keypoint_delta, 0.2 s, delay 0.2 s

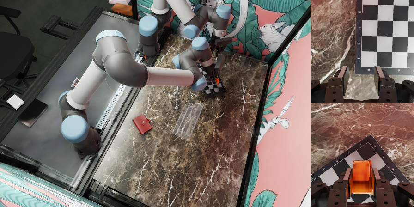R 352 1030 696, 46 88 -15, -39 5 -92, 23. L 371 1031 877, 4 98 -20, -97 -1 -23, 34. Camera 1135, 0 89 46, 100 0 0

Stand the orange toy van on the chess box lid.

R503505504495501485506499512 L500500500496500499504500501
